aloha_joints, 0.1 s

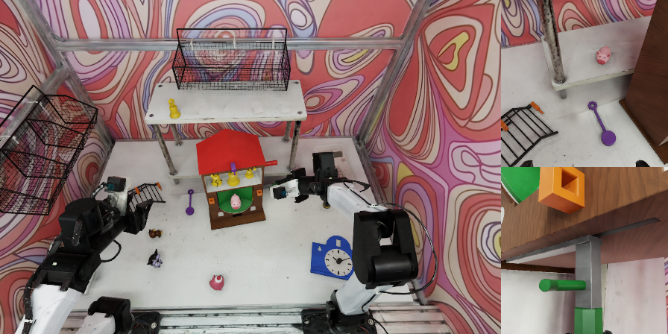R joints 5 94 58 -14 -41 -97, 392 -161 141, 44 70 -56, 70 13 71, 14. L joints -7 37 39 -27 8 4, 263 246 253, 88 -24 -42, -26 -96 0, 55. Camera -123 -58 873, 63 -1 -78, -2 -100 -1
[-0.115, 0.643, 0.682, -0.472, 0.137, 0.076, 0.65, 0.093, 1.644, 1.009, -0.241, -0.722, -1.688, 0.16]

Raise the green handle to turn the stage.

[-0.144, 0.644, 0.678, -0.465, 0.110, 0.063, 0.65, 0.093, 1.644, 1.009, -0.241, -0.722, -1.688, 0.14]
